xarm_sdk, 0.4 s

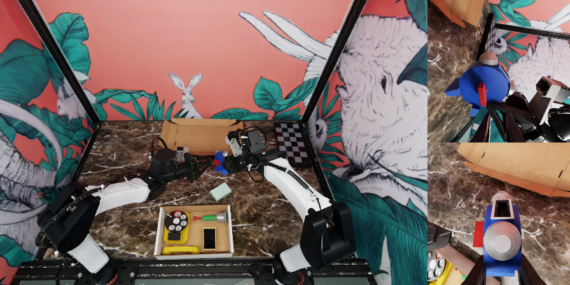R 345 -121 171, 44 46 -77, 43 -86 -26, 32. L 341 -46 190, 46 -86 -21, 24 -11 96, 20. Camera -126 -58 870, 64 -1 -77, -1 -100 0
right.set_servo_cartesian([344.8, -121.5, 171.3, -161.2, -35.1, 15.4])
right.set_gripper_position(284)
left.set_servo_cartesian([341.2, -46.1, 190.5, 102.5, 8.8, 29.9])
left.set_gripper_position(177)

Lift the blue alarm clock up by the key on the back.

right.set_servo_cartesian([348.3, -118.9, 175.6, -163.9, -38.1, 18.8])
right.set_gripper_position(89)
left.set_servo_cartesian([331.7, 21.6, 181.7, 112.3, -3.0, 32.5])
left.set_gripper_position(181)
